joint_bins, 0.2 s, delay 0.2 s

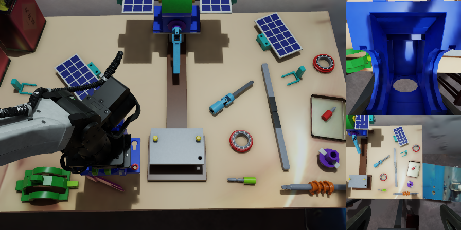R joints -12 77 99 -84 -7 -12, 280 -352 482, 48 2 -88, 2 -100 -1, 94. L joints -39 99 51 -40 -2 -41, 223 140 169, 6 1 -100, 4 -100 0, 76. Camera 12 -7 856, 41 0 -91, -1 -100 -1

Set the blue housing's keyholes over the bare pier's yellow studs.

128 128 128 128 128 128 255 119 136 138 126 128 122 93
